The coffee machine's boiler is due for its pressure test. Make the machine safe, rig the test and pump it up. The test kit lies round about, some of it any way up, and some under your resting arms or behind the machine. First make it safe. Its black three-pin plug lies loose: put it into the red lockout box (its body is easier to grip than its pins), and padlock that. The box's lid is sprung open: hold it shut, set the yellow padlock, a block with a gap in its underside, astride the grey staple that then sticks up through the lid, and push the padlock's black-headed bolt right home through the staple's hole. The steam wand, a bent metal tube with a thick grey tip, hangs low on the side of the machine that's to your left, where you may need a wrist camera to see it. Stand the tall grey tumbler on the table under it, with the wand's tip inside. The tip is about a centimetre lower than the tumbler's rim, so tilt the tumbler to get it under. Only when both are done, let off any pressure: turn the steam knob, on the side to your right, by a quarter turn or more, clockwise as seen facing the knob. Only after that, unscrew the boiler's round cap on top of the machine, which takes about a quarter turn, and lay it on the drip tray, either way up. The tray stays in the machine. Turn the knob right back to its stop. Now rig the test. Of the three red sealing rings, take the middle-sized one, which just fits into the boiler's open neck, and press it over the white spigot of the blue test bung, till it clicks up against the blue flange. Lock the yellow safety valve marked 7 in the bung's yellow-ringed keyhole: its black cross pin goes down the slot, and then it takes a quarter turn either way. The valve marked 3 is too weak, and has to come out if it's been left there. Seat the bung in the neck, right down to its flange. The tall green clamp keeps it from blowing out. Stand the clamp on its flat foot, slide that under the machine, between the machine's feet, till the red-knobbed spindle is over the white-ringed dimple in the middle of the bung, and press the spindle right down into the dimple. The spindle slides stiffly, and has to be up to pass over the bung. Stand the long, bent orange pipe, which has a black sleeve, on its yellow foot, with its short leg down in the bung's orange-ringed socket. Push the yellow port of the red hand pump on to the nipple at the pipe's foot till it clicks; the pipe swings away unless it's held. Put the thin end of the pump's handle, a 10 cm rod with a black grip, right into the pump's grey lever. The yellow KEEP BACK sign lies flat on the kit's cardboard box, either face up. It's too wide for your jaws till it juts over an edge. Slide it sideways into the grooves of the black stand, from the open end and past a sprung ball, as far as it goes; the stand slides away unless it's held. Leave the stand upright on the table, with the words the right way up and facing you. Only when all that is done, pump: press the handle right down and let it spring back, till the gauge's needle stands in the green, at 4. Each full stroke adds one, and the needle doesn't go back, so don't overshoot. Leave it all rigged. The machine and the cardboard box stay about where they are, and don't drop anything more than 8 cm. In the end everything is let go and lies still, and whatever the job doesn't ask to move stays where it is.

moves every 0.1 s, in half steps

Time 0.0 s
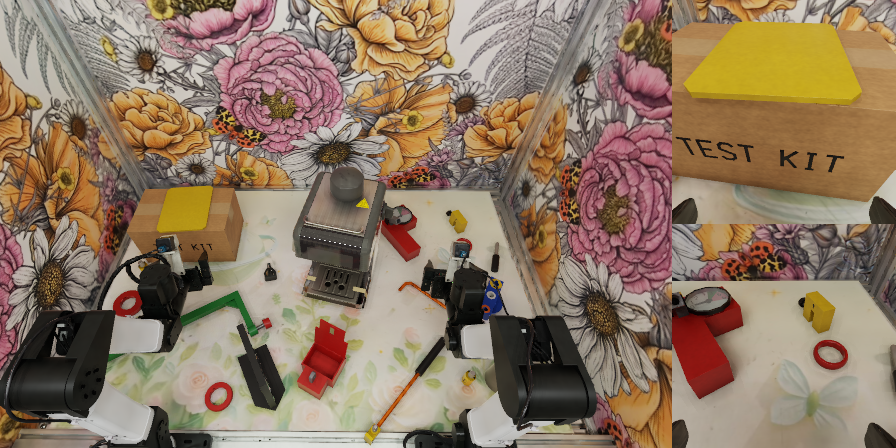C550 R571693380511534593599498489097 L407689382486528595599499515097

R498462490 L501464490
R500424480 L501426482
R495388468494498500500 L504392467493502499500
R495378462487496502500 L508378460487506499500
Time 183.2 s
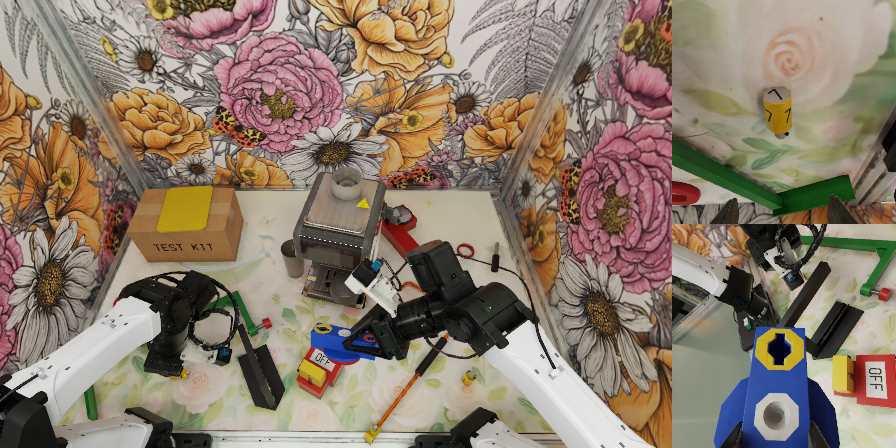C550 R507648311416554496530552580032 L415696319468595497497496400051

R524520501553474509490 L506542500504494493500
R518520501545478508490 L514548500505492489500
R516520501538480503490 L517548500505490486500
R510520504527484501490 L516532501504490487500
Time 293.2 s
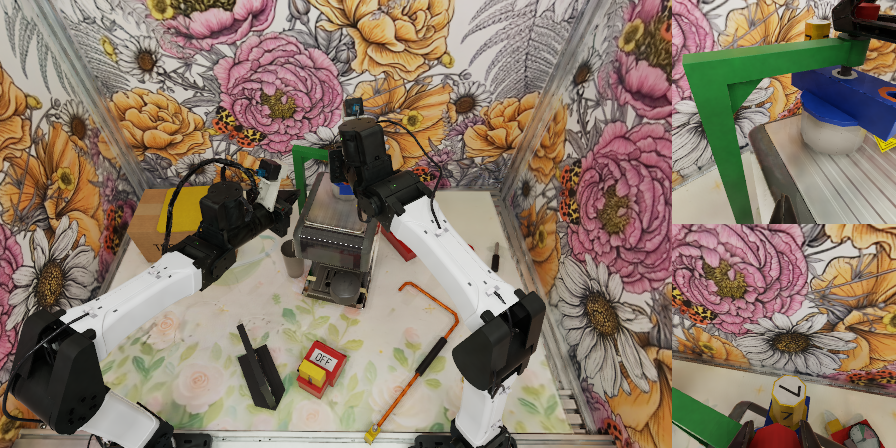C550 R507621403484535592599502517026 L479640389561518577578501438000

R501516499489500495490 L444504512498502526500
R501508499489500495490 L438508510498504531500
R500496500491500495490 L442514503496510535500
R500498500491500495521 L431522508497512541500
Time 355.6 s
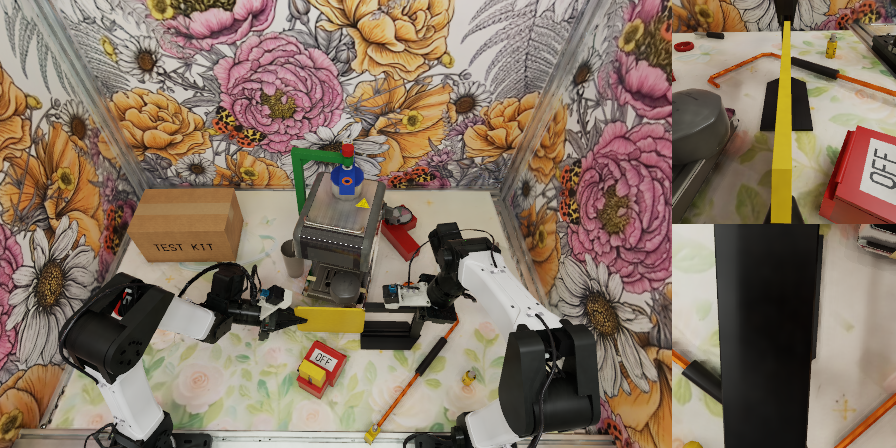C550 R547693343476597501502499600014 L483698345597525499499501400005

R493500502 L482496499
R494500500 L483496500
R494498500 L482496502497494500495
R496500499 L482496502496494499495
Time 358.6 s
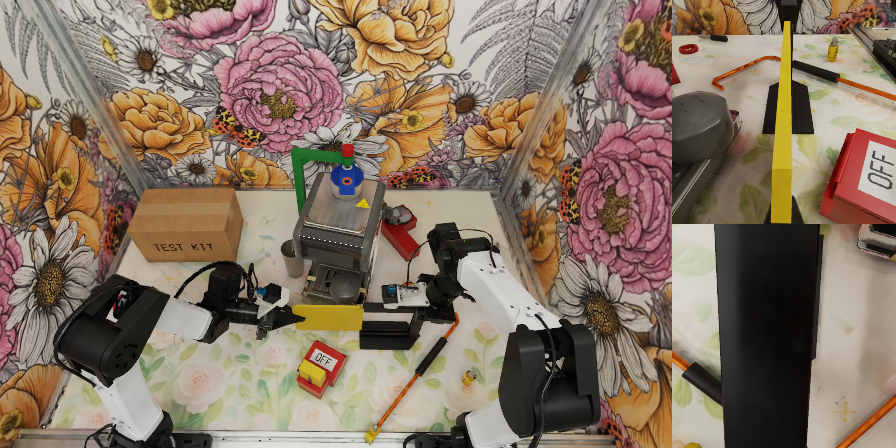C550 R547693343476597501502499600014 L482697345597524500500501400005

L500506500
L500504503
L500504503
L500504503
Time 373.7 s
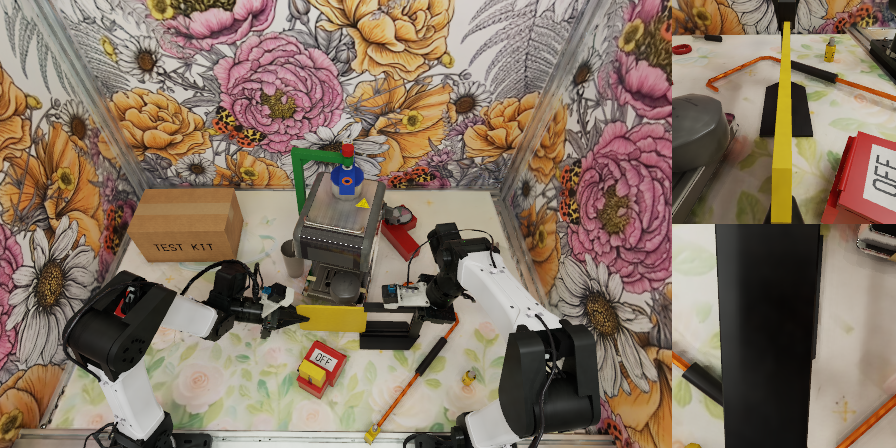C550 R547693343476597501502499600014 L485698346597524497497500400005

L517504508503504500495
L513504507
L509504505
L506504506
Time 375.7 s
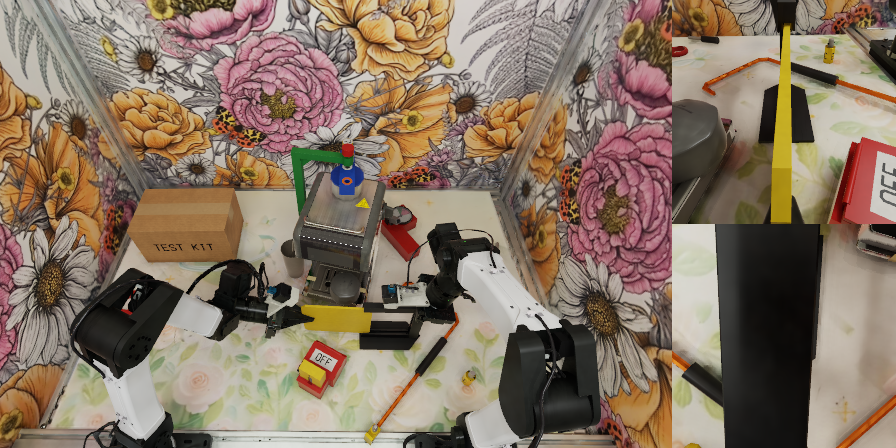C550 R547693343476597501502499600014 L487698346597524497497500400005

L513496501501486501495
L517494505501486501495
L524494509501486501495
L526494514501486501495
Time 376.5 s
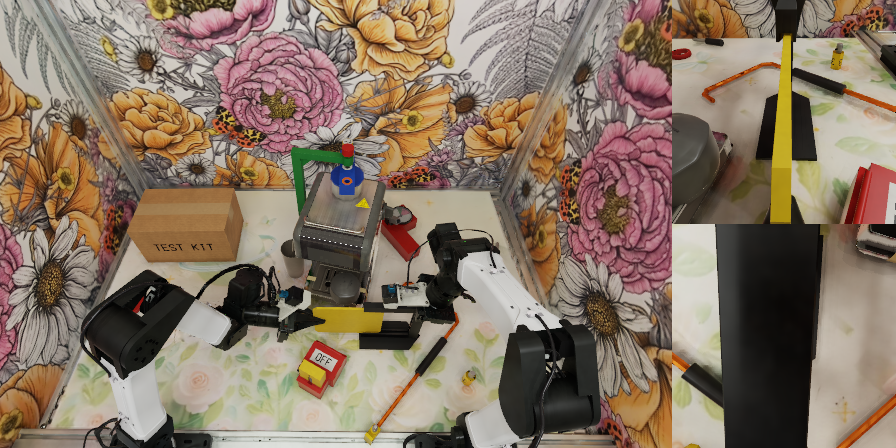C550 R547693343475597501502499600014 L494698345597524501501501400005

L541494515500492500495
L541494515500492500495
L540494513500492500495
L540494513501492499495
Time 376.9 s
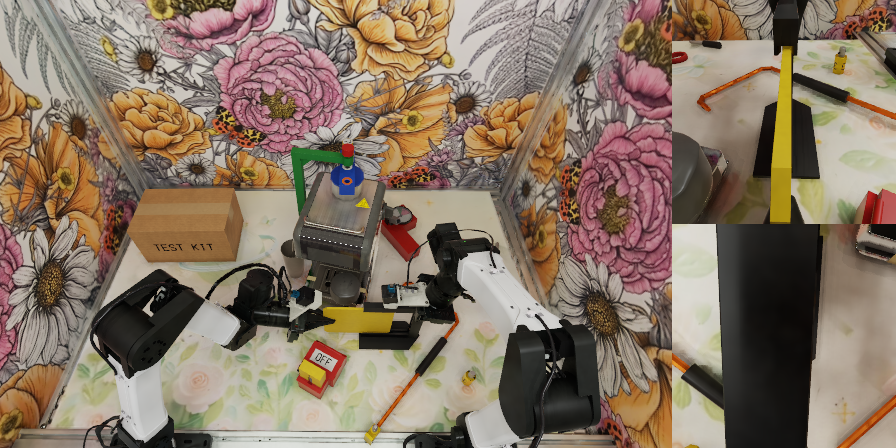C550 R546693343475597501502499600014 L500698345597524501501501400005

L540496513500494500495
L540496511
L541496509
L540496508
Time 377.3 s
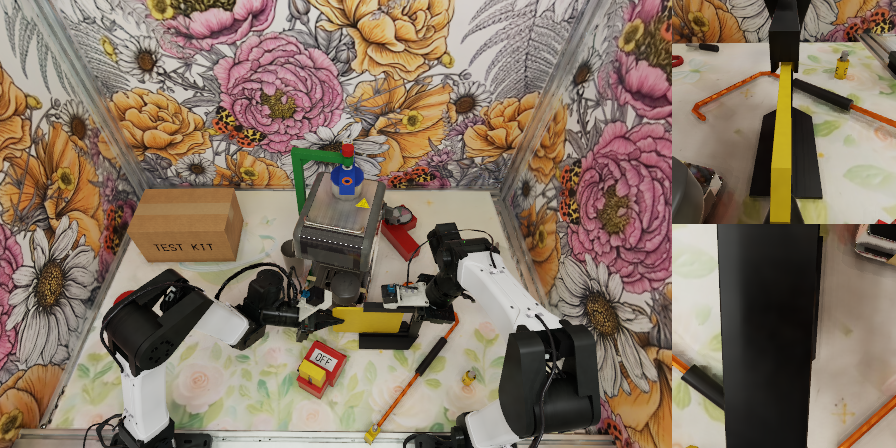C550 R546693343475597501502499600014 L505698345597524501501501400005

L530496509
L528498508500496500495
L528498508
L530498506
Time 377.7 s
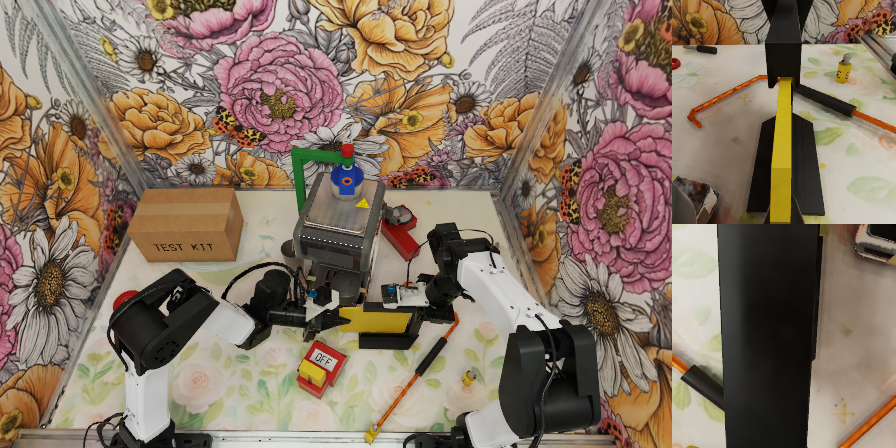C550 R546693343475597502502499600014 L508698345597524501500501400005

L523498505
L521498507
L523498505
L527498504
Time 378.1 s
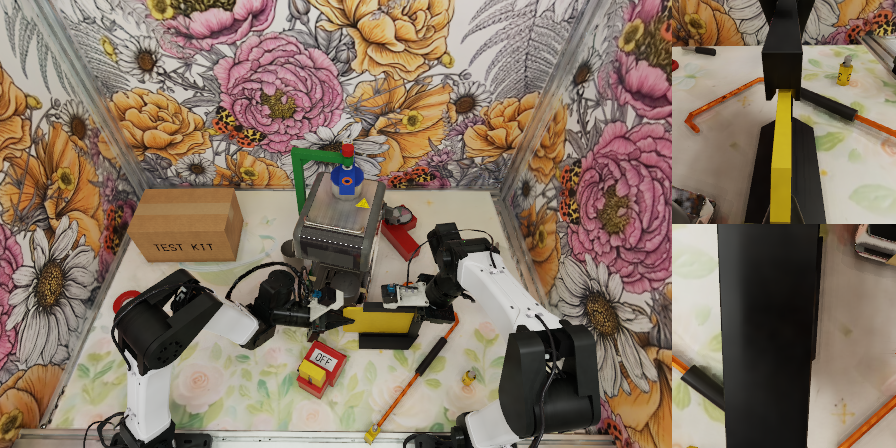C550 R546693343475597502502499600014 L510698345597524501501501400005

L527498504500498500495
L520498505
L517498505
L517498505
L517498505
L517498505
L516498504
L516498504
L517498505
L516498504
L517498505
L516498504
L516498504
L516498504
R500498500 L511498503500498500537
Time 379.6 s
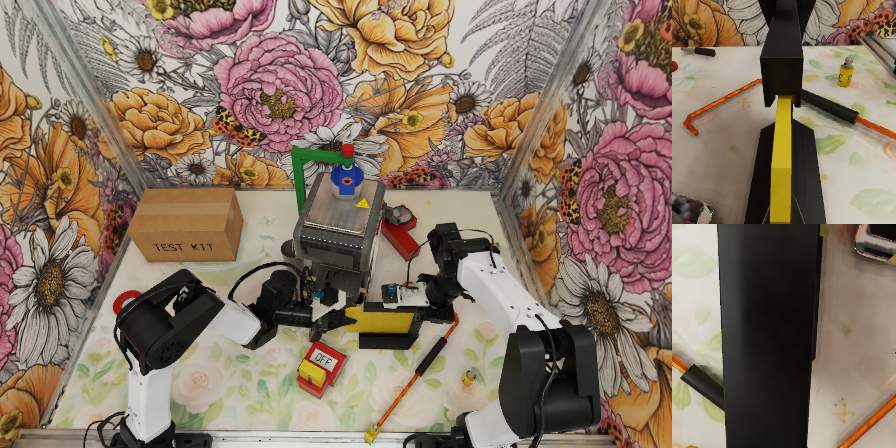C550 R546693343475597502502499600014 L511698345597524501501501400011

L504498501500500500537
L503502500500500500525
R500498500500500500527 L496510499494498503500
R500498500500500500527 L496512496493498504500
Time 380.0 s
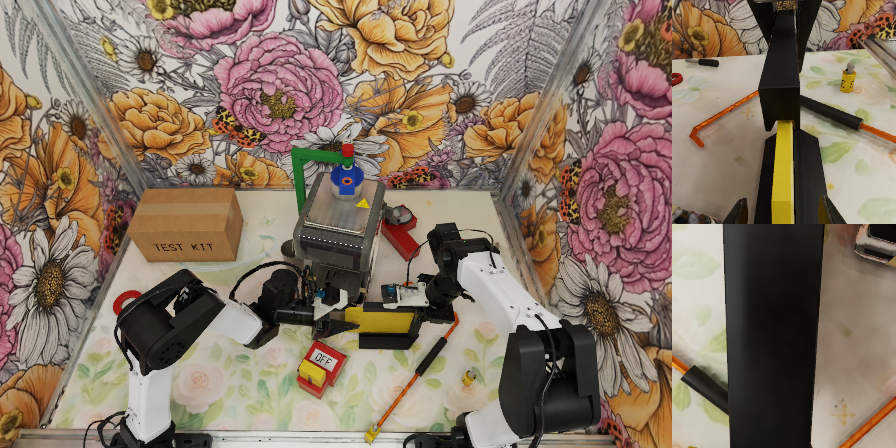C550 R546693343474597501502499600018 L513696345598522501500506400041

R500498500500500497521 L496514496490498504500
R507496504 L494516497490498504500
R510494504 L494514497490498504500
R510494504 L496514496490498504500
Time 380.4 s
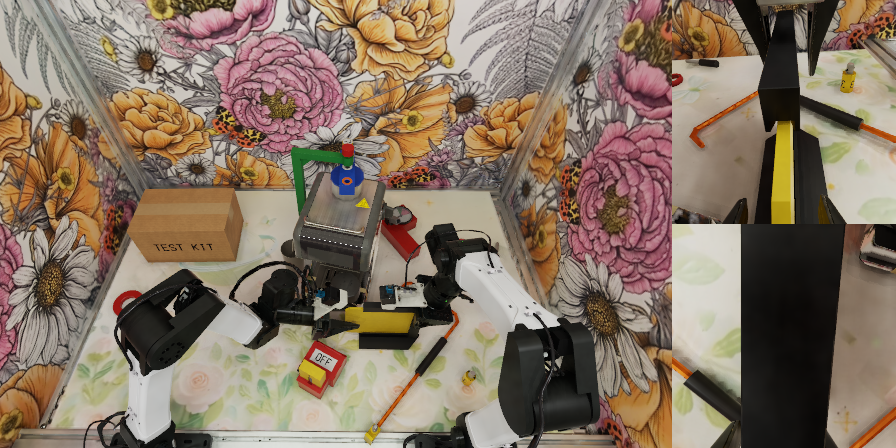C550 R545693343473596500501500600040 L513696345598522501500506400041

R510496504 L496514496490498504500
R510494504 L496514496492498506500
R507494504 L496514496493498504500
R504494504 L497512497496500504500
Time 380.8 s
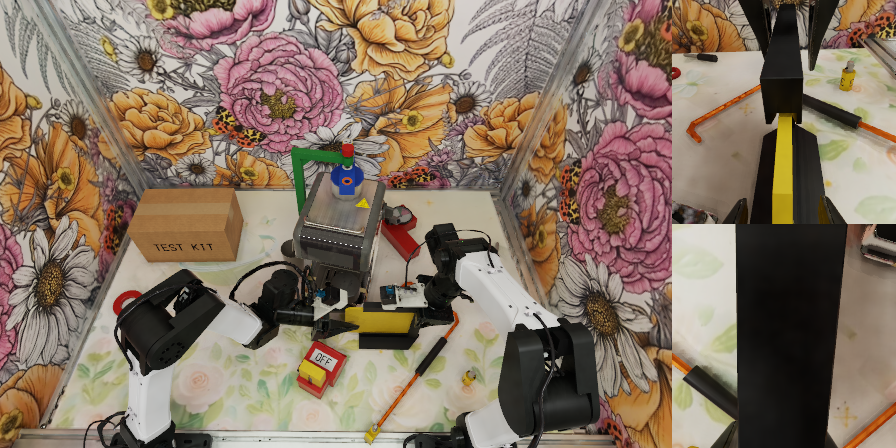C550 R546693343475597500501500600040 L512697345597523501501503400041

R503494503 L497508500
R501496501 L499504501
hold
hold
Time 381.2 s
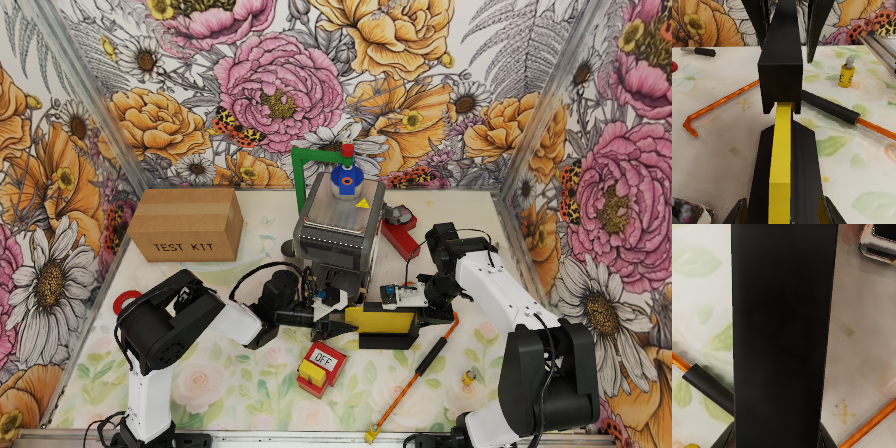C550 R546693343476597501501500600040 L512698345597524501501501400041

R501470501 L501498499501500499505
R506444500 L500498500501500499505
R510420501503502503500
R515414495
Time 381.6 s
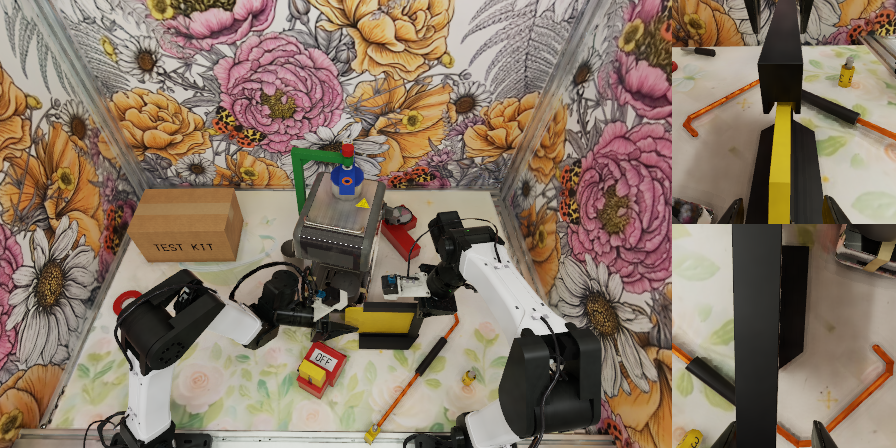C550 R546684346475597504502496600040 L512698345597524501501501400045

R528420497502508507534 L482484499499500504500
R535426501503510511534 L463470498497498509500
R535444504505512513519 L459454497496498516500
R526458508507510515500 L465432499499498518500
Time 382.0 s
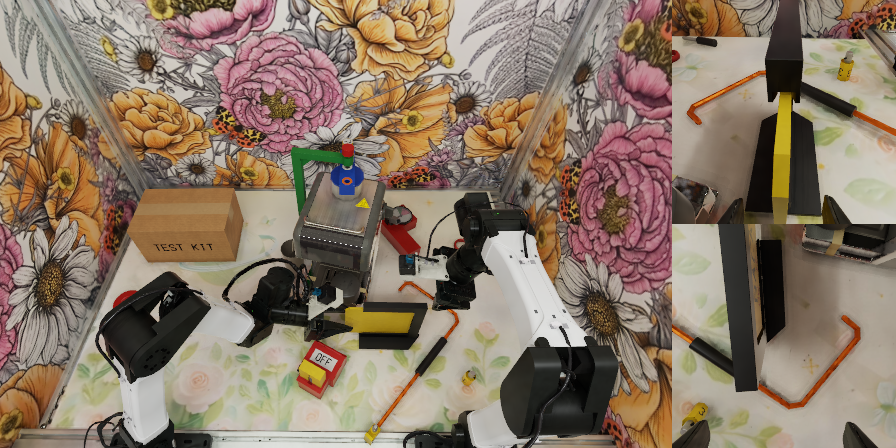C550 R553672348473596510511493599074 L508695344596529502502499400045

R517476517510512515500 L479432496499500524500
R513488527512514517500 L487440499498500528500
R514500544514520517500 L493448499498500534500
R515508559519526518500 L494452494495500537500
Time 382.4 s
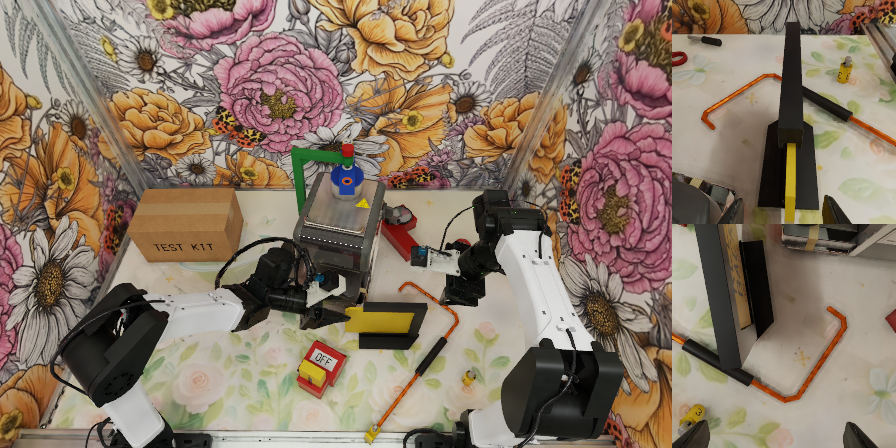C550 R557671350470594514518491598074 L507686345592538502502500400045

R516524576522534518500 L498452490497500541500
R517542586520540519500 L502450483495500543500
R516550593520544519500 L510448481497500547500
R515554600522546521500 L515450481497500550500
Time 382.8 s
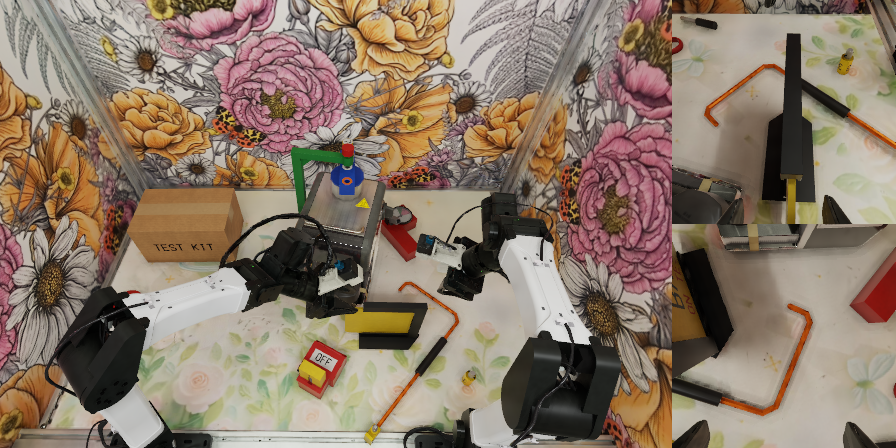C550 R560676360468590529539485591074 L512675346583556502501501400045

R509540580519534515500 L504470484497500538500
R507538582519532515500 L511492486494498547500
R507538585519532515500 L518508484491498555500
R503548592514536517500 L535502489494498555500
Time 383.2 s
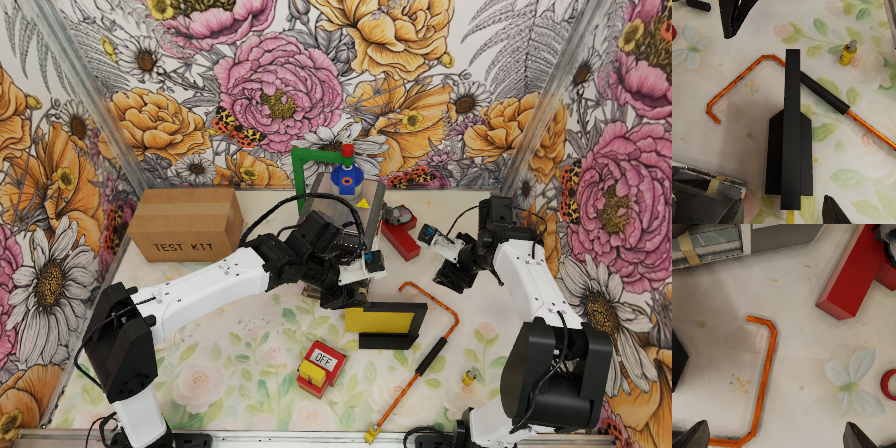C550 R562682370470587539554482582074 L519670346571570501501501400045

R500554592512536517500 L536496485495500551500
R493550593510534515500 L522516485495498548500
R492546592510534513500 L520534491494496547500
R482544591506530511500 L500536489494496535500
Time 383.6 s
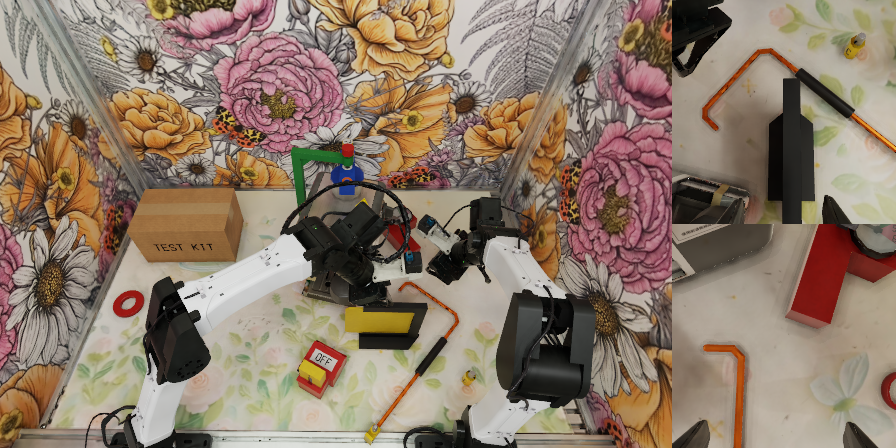C550 R561690381471585544568486572074 L529671346557582501499502400045

R479542591504530510500 L486524486493496524500
R475534595503528508500 L473508488493496516500
R472528598503526508500 L481492493497496509500
R467528595500524508500 L489488495
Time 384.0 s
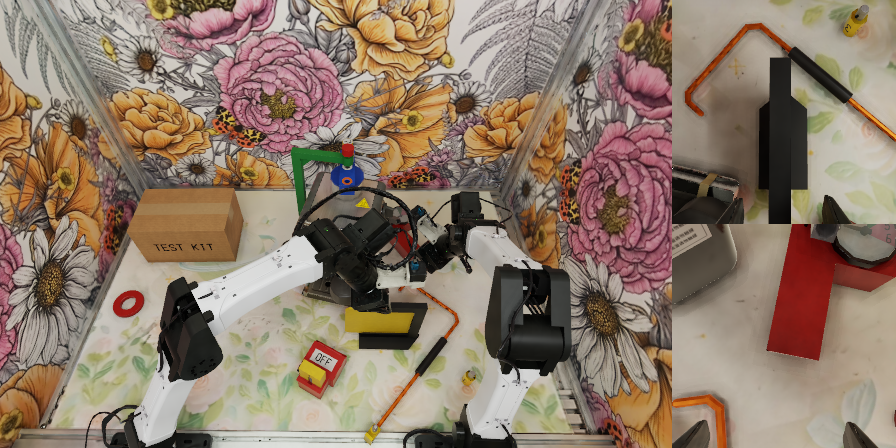C550 R557697392473585544577491563074 L527674344550587499499500400045

R468530586500522508500 L493486496
R470530571499520507500 L496488499
R481522548500514506500 L497492500
R485518544502512504500 L499494499
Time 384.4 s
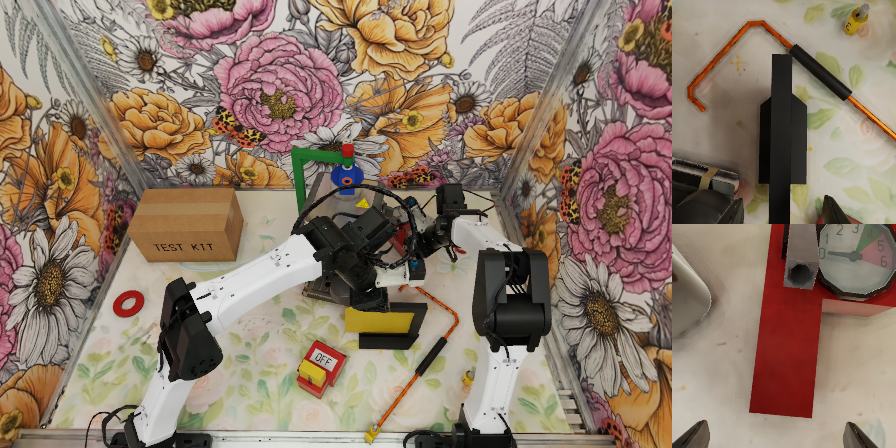C550 R553700401474586544582495557074 L527673344549587500500500400045

R485516541500510503500
R482520541499508504500
R481524534497506503500
R483526523497506503500
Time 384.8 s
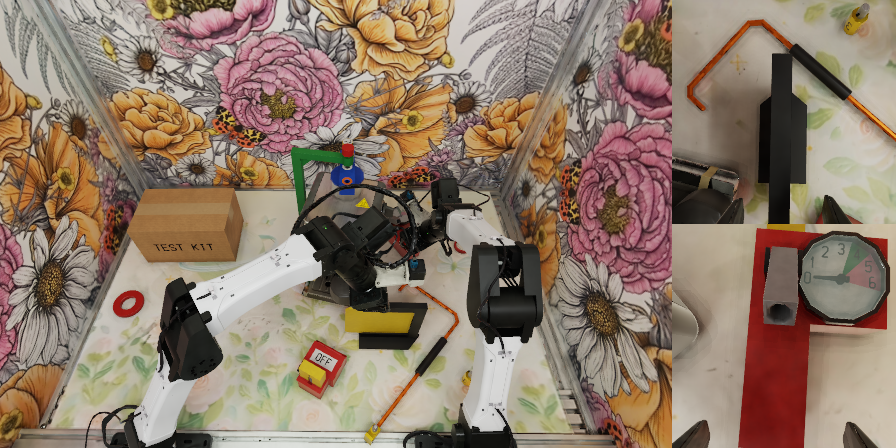C550 R552701406475586544584497554074 L527673344549587500500500400045

R486524520497506503500
R488522521
R486522526499504501500
R486522523
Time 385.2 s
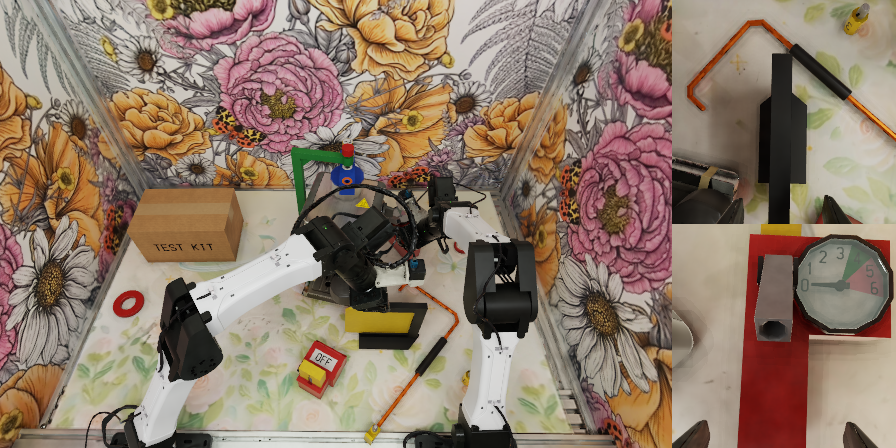C550 R551702408475586544585499552074 L527673344549587500500500400045

R489520517
R492518511
R495516509
R493516510
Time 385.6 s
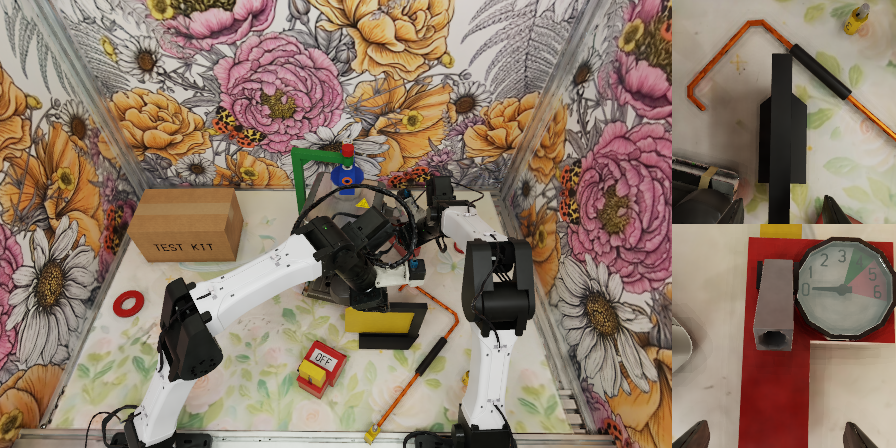C550 R550703408475587543586499552074 L527673344549587500500500400045

R493516510
R493514510
R496506510
R499498510
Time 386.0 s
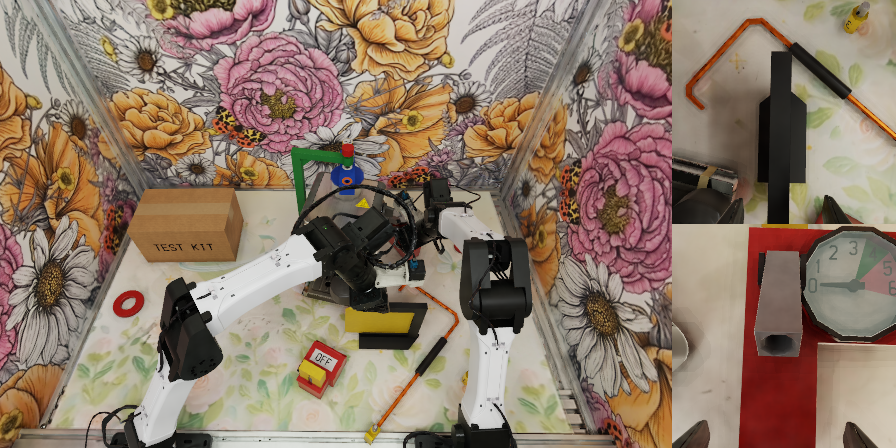C550 R549706409475587542586500552074 L526673344549587500500499400045

R500494508 L501496501
R500496506 L501496501
L501496501
L501496501
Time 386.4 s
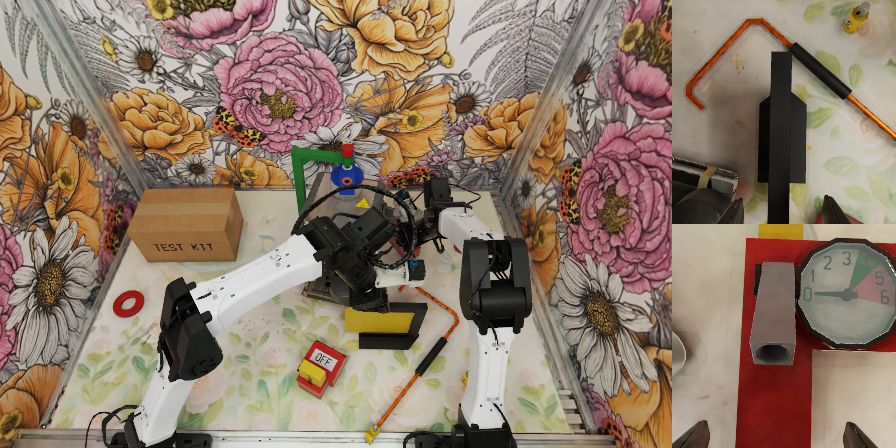C550 R549705410475586544586499552074 L527673344549587500500499400045

L500496500
L500496500
R496516507 L511510503500502497500
R490528513 L520520505
R488534516 L521526507
R488534513 L521538504
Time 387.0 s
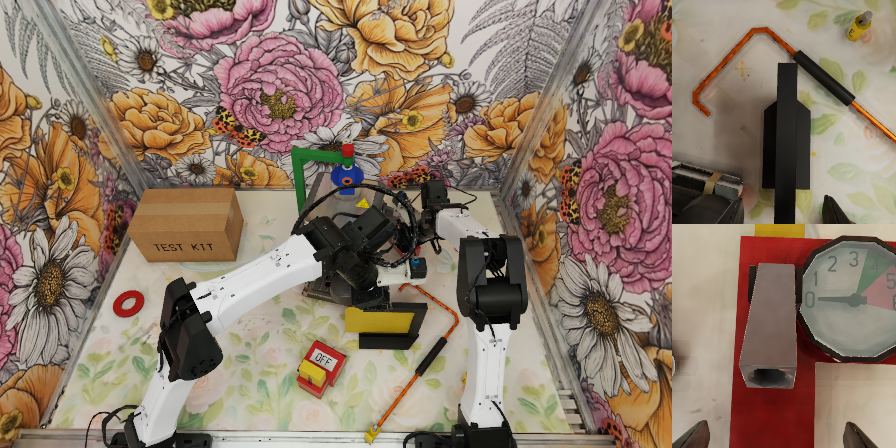C550 R548709411475587543586499552074 L528672345551586501500501400045

R490526513 L520546502
R492518514 L520554500494502503500
R493514513 L518558498494502506500
R493516510 L518560495494502506500
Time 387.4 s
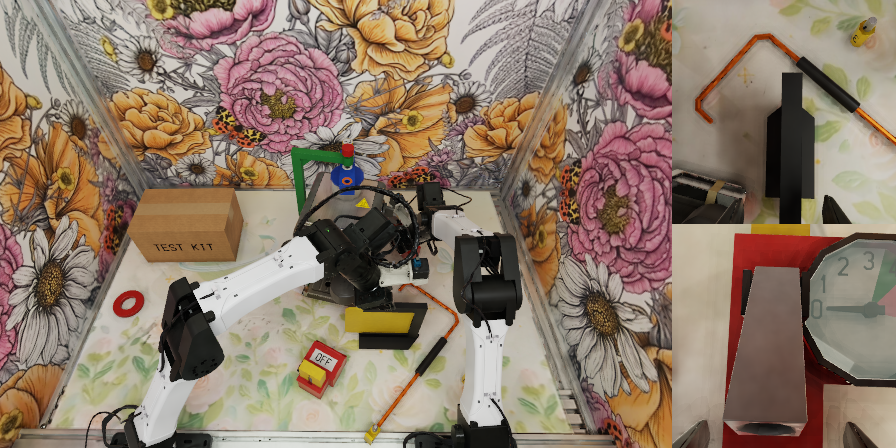C550 R547712413475586543586499552074 L530674345552585502500502400045

R492516509 L518558495494502506500
R493516507 L515556495494502506500
R496514507 L513554498494500506500
R496510504 L510550498493500507500
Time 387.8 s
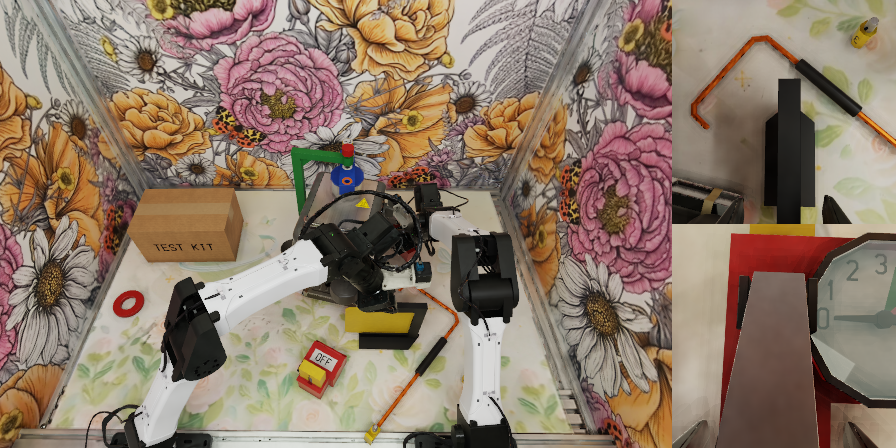C550 R546714414475586544586499552074 L531676345553585502499503400045

R497506503 L507546498493500507500
R499504501 L507542498493500507500
R500504500 L507538498494500506500
R500504500 L506536497494500506500
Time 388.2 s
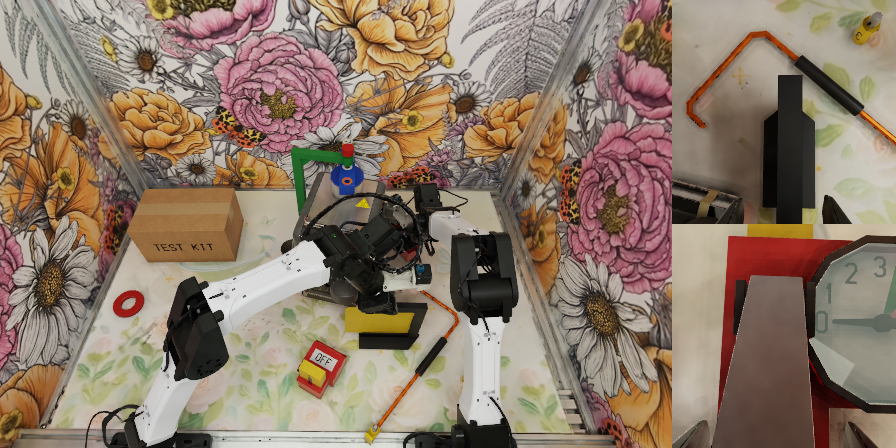C550 R546714415475586544586499552074 L532679345551586501499501400045

R499504499 L506530497496500504500
R499504499 L506518497
L503506497
hold
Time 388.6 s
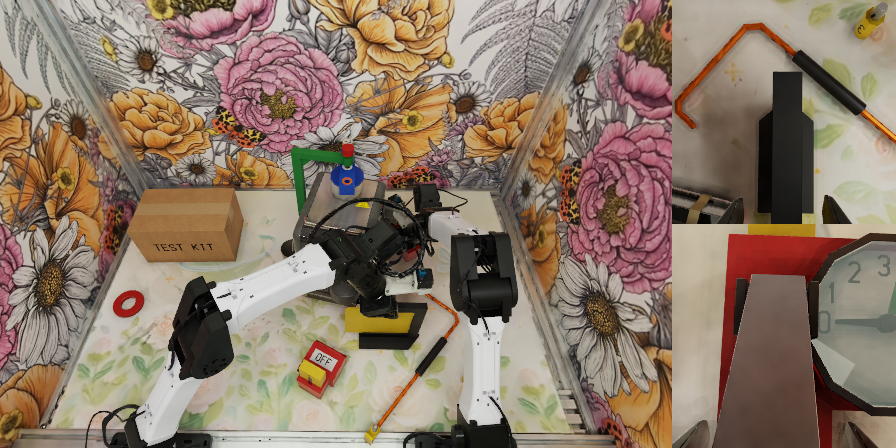C550 R546714414475586544586499552074 L532682345550587500499500400045

hold
L499502499
L499504499
R500500500499500501460 L497504500499500501460
